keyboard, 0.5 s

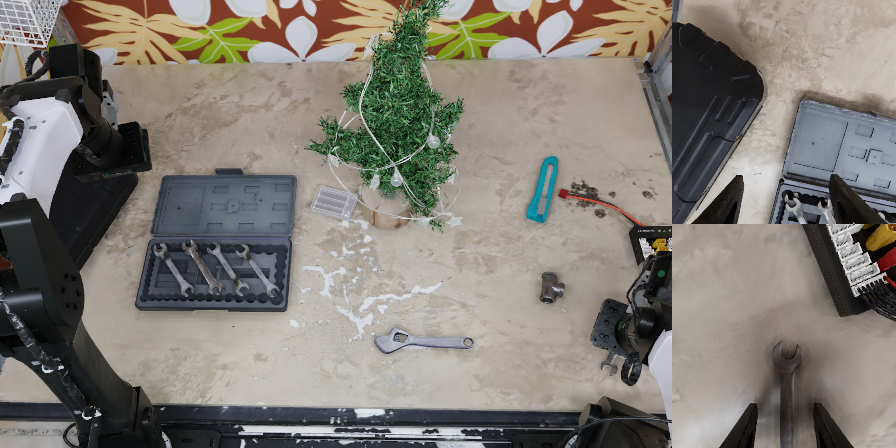R 385 838 290, 16 93 34, 91 0 -42, 40. L -363 721 535, -5 95 32, 98 -1 19, 59. Camera 853, -4 86 51, 100 4 0

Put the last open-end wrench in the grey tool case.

R> a1 r5 s1 x40
